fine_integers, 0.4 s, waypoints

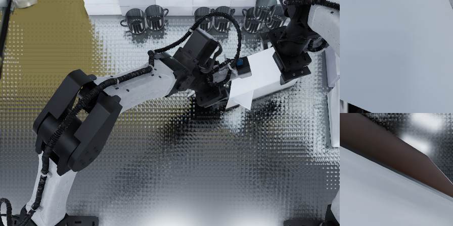R 398 -213 63, -4 8 -100, -94 -35 1, 86. L 349 -87 29, 10 -63 -77, -98 -19 2, 51. Camera -9 16 852, 34 4 -94, 2 -100 -4
39849,-21293,6302,-25434,17611,1270,8649,34929,-8684,2876,20112,-16436,7021,5077

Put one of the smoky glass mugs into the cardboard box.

39839,-21302,6312,-25436,17631,1283,8111,35223,-8684,2874,20206,-16417,7180,4512
